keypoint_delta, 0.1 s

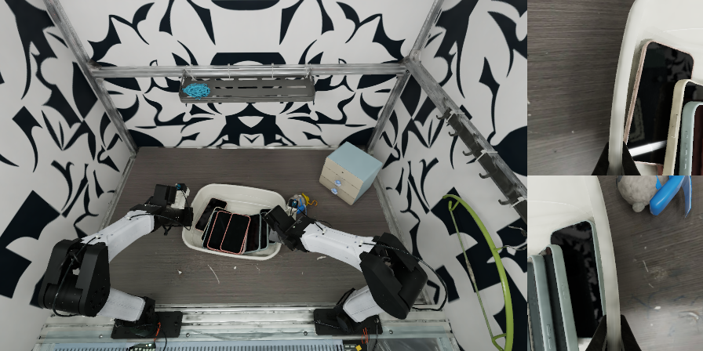R 71 823 401, -5 87 50, 96 18 -21, 8. L -272 822 460, 22 87 45, 98 -19 -11, 8. Camera 885, 0 78 63, 100 0 0

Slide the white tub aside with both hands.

R519493487498498498483494507 L513490454485499512500495509
